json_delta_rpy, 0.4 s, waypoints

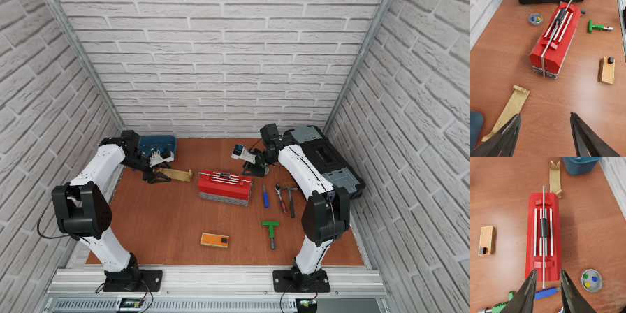R 363 -103 209, 15 60 -79, 98 -21 3, 32. L 362 215 186, 12 -66 -74, -98 -18 0, 59. Camera -123 -59 886, 64 0 -77, 0 -100 1

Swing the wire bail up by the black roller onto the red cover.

{"right": {"position": {"x": -9.7, "y": -7.7, "z": 1.0}, "rotation": {"roll": 0.1, "pitch": 2.2, "yaw": 0.5}}, "left": {"position": {"x": 0.0, "y": 0.0, "z": 0.1}, "rotation": {"roll": 0.1, "pitch": -0.1, "yaw": 0.0}}}
